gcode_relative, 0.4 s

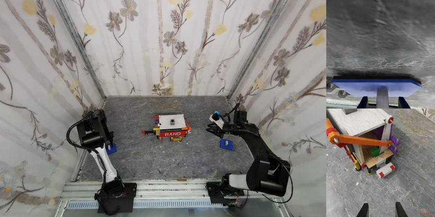R 309 -237 176, 41 71 -58, 87 -50 1, 30. L 256 416 28, -47 -15 -87, 37 -93 -4, 35. Camera -127 63 893, 64 -2 -77, -1 -100 1

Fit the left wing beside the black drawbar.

T2 G91 G1 X0.3 Y-0.2 Z0.4 A0.3 B0.0 C0.2 S16.0
